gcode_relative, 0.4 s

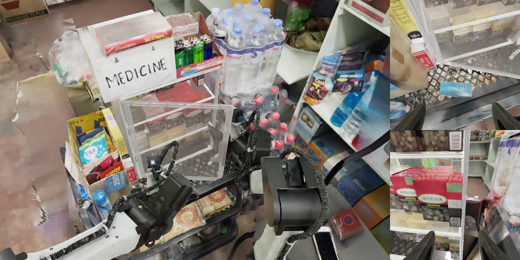R 414 -258 164, 96 27 -7, 27 -96 -1, 54. L 270 -33 137, 76 -10 -64, -13 -99 0, 80. Camera -127 -4 855, 60 -20 -77, -30 -95 1

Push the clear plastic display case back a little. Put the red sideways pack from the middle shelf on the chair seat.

T1 G91 G1 X0.7 Y0.0 Z-0.7 A0.0 B0.0 C0.0 S53.6
T2 G91 G1 X-1.4 Y0.4 Z-2.7 A0.2 B1.1 C-0.6 S79.8
